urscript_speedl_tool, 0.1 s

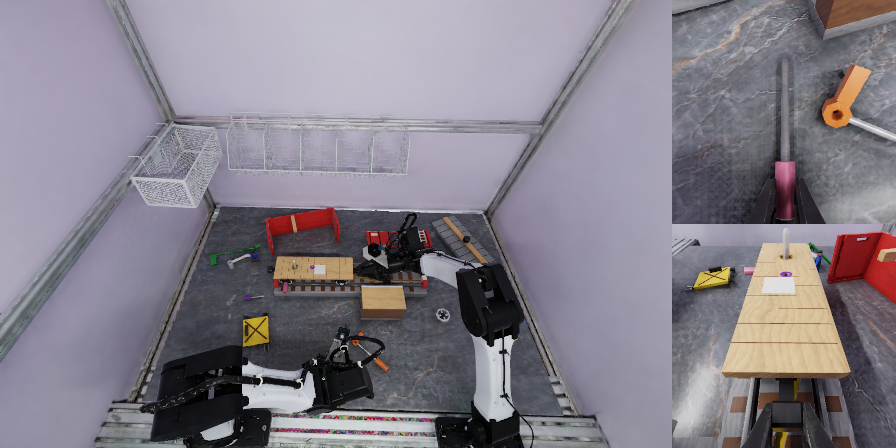R 86 785 463, -92 38 1, 1 0 100, 20. L 15 841 219, 17 75 64, 96 3 -28, 13. Camera 859, 1 77 64, 100 -1 0

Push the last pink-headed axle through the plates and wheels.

speedl(in_tool([0.000, 0.000, 0.000, 0.00, 0.00, 0.00]), a=5) # right
rq_move(255) # right
speedl(in_tool([0.058, 0.036, -0.035, -0.13, 0.08, -0.14]), a=5) # left
rq_move(255) # left
